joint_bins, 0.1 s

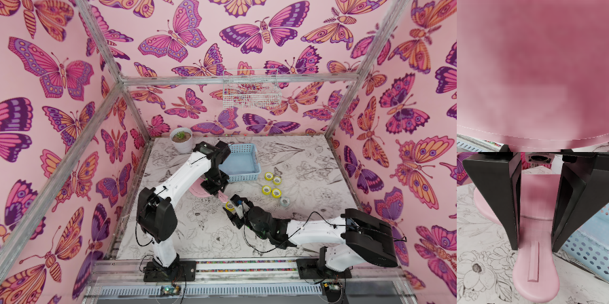R joints 69 86 35 32 24 1, 214 61 153, 69 66 -31, 71 -69 11, 56. L joints -32 103 97 -85 10 -77, 258 108 168, -11 -13 -98, 70 -71 2, 32. Camera -120 63 895, 64 0 -77, -1 -100 -1

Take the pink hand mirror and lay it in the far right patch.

127 132 132 128 127 128 153 128 128 128 128 128 128 0
